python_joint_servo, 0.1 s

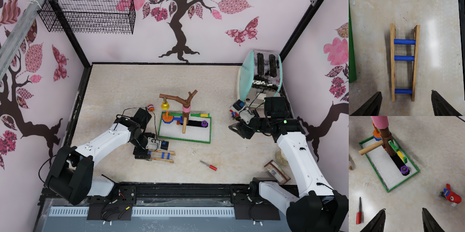R joints 1 62 50 -48 -31 -40, 258 -213 180, 43 52 -74, 76 -65 -1, 51. L joints -28 81 46 -51 20 70, 175 143 60, -8 -33 -94, -99 15 3, 69. Camera -120 42 918, 49 0 -87, 0 -100 0
right.servo_j([0.024, 1.091, 0.879, -0.838, -0.542, -0.704])
right.gripper.move(0.051)
left.servo_j([-0.486, 1.414, 0.804, -0.885, 0.352, 1.224])
left.gripper.move(0.069)

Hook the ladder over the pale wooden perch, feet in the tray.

right.gripper.move(0.052)
left.servo_j([-0.441, 1.403, 0.752, -0.811, 0.427, 1.293])
